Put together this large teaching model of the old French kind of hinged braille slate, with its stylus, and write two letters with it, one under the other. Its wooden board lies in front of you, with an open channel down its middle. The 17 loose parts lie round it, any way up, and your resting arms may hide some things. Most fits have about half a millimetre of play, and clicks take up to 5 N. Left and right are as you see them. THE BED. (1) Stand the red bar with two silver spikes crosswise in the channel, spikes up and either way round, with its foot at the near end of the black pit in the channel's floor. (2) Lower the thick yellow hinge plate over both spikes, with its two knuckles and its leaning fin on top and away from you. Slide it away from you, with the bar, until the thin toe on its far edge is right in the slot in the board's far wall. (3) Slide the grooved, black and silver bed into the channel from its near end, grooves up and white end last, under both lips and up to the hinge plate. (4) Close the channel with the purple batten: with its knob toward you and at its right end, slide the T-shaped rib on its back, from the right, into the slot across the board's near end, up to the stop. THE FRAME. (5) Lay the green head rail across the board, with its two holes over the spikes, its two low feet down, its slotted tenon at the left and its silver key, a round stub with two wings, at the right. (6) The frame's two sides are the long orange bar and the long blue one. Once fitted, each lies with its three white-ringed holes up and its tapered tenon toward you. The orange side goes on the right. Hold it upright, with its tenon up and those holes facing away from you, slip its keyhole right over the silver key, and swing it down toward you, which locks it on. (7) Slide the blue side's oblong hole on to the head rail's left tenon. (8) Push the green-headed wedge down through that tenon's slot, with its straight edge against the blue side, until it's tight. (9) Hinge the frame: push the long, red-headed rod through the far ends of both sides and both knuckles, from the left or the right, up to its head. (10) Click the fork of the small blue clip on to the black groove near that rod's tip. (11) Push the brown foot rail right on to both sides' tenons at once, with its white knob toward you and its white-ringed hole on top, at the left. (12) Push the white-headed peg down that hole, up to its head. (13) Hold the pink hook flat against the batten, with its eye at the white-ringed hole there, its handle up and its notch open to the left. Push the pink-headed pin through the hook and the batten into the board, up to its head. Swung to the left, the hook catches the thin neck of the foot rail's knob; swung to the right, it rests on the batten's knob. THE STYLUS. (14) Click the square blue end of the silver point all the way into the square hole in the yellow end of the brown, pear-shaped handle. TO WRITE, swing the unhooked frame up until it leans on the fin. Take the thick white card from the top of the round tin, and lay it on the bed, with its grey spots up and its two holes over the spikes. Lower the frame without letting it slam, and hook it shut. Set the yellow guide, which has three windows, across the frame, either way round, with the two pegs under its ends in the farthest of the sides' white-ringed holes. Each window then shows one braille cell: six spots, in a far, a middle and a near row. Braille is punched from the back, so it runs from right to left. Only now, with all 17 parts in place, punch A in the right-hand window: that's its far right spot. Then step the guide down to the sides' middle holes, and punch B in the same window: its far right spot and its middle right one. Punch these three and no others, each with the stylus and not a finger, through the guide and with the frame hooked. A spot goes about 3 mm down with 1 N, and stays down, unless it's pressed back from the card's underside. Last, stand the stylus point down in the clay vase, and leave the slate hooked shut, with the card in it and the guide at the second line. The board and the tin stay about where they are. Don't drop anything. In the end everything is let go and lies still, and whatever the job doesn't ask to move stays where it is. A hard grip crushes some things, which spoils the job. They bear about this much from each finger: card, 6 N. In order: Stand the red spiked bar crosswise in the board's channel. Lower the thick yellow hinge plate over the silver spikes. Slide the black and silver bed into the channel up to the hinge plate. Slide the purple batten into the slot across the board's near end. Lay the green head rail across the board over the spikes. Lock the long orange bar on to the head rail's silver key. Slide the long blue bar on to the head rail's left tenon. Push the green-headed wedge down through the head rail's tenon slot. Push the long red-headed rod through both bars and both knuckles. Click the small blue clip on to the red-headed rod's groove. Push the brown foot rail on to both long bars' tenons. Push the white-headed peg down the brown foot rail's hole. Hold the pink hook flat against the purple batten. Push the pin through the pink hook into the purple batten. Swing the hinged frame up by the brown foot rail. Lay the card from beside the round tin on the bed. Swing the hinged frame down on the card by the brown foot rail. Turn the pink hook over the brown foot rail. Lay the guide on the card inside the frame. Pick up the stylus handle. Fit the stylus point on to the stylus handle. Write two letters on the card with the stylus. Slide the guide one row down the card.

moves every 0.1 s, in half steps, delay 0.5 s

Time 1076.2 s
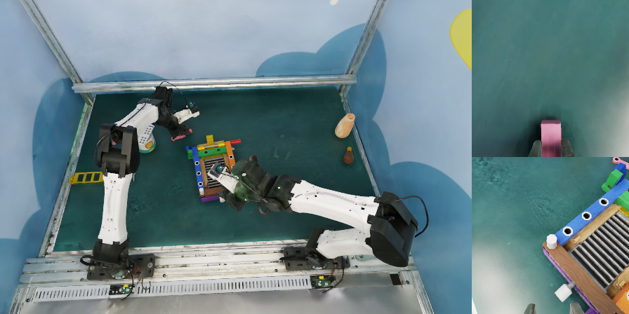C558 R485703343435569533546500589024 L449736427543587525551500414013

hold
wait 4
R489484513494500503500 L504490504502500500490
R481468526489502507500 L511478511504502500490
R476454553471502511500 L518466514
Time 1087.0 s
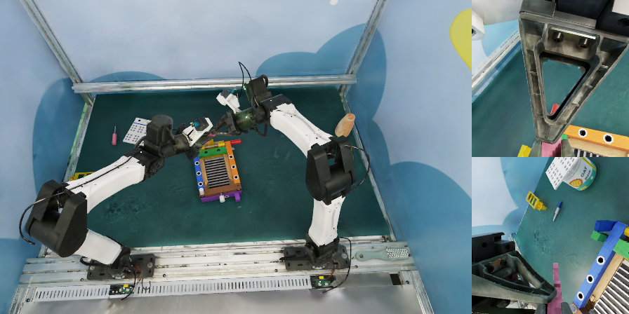C558 R478683385413550496542577549010 L480683383574537557550527418013

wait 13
L502492500502502500514
L504486500504502498512
L504488500504502498509
R498498496 L504488500
R498498496 L498478496506502497500
R498496496 L493468491506502497500
R500496496 L484468484506502497500
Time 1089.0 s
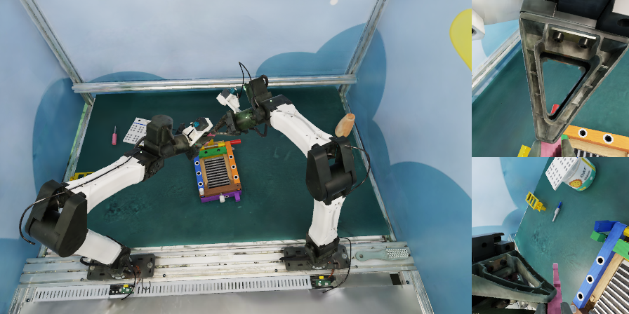C558 R479683385414550497543577548010 L480683383574537557550527418019

R498496496 L477472478
R498496496 L469484475
R498496496 L462502470492500503500
R500496496 L456492485489496505500
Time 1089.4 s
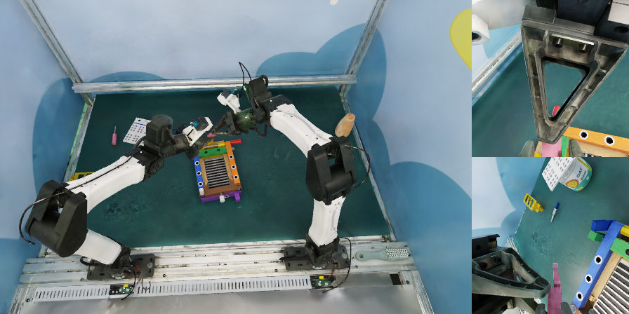C558 R479684385414551497544577547010 L480682383574535557550528418024

R500496496 L450474504487490506500
R498498496 L432476542477478507500
R498496496 L415480570469468508500
R498496496 L389508589459456509500
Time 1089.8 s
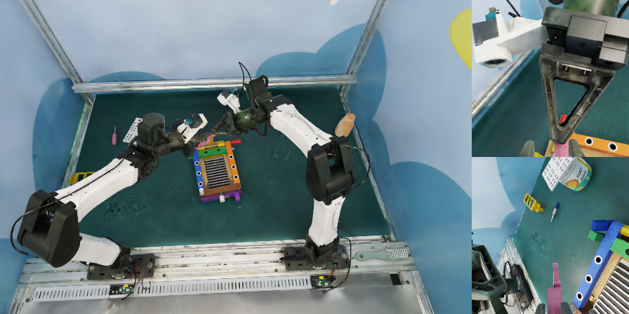C558 R479684385414551497544577547010 L477674381575529559551531420024

R498498496 L370548597447446508500
R498496496 L353580591440440507500
R498498496 L346586582440438505500
R498496496 L340586566444438502504
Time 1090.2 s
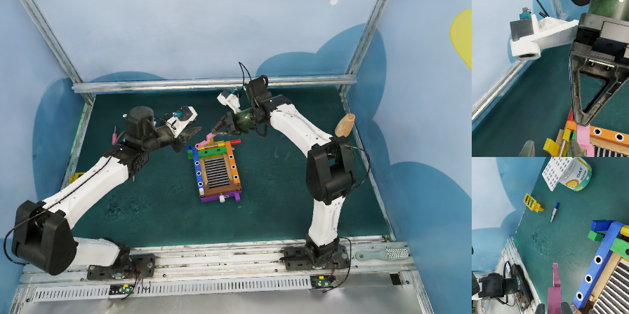C558 R479684385414551497544577547010 L468668385570532564557529423024

R498498496 L337586554448438500505
R500496496 L333590539450438500508
R500496496 L330594529451438497505
R498498496 L333600517453440497507
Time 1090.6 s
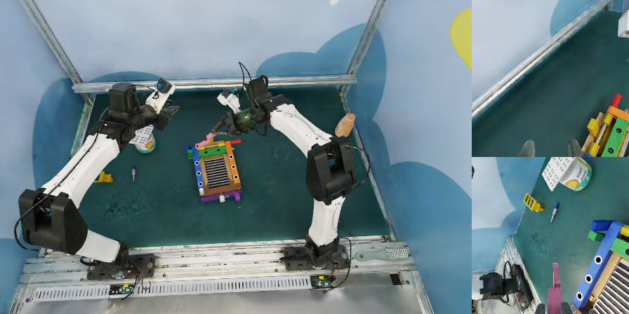C558 R479684385414551497544577547010 L448668402550545574576519437024

R498496496 L334604506455440495505
R498498496 L336610494457442495508
R498498496 L339612486457444495505
R498498496 L356630472459448493500
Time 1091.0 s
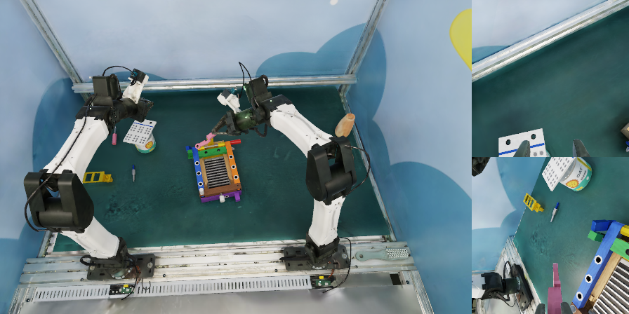C558 R479683385414551497544577547010 L422677413526561575592508461031

R498498496 L371646460459452493500
R498496496 L405642462465462492500
R498496496 L432638465471470493500
R498498496 L468616479479480496500
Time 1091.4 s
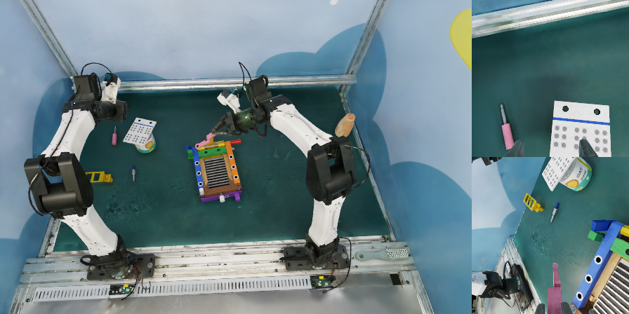C558 R479683385414551497544577547010 L396691416506573568599502489040

R498498496 L491596491486488498500
R500498496 L500576498490492497500
R500498496 L504568500490494497500
R500498496 L505560493490496497500
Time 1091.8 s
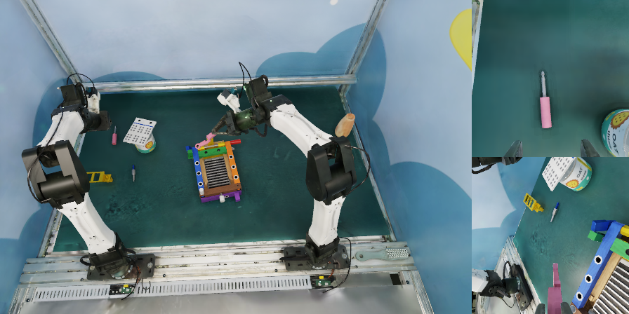C558 R479683385414551497544577547010 L376708413494583556599500512041

R498498496 L507558489488496497500
R498496496 L506550485488496497500
R498496496 L506544483488496497500
R498498496 L506542479488496497500
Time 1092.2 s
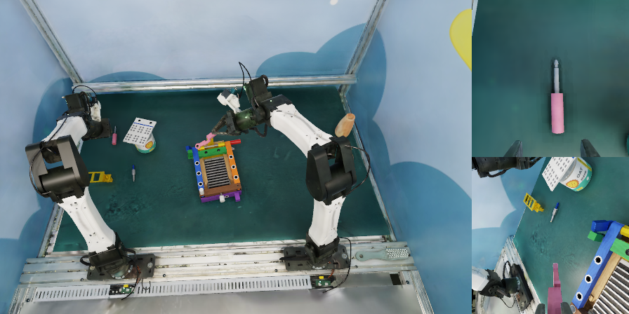C558 R479684385414551497544577547010 L373718414492584553599499517041

R498496496 L508542479486498498500
R498496496 L508544477486498498500
R498496496 L508542479485498496500
R498496496 L506542477485498496500
